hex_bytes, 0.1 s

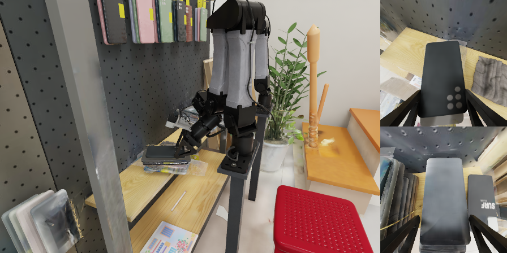R 138 379 1130, -55 75 36, 55 0 83, 92. L -49 370 667, -71 70 1, 2 1 100, 77. Camera 448, -1 39 92, 100 1 0

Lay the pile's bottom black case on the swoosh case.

8008008008008008001B58017F8800800800800003
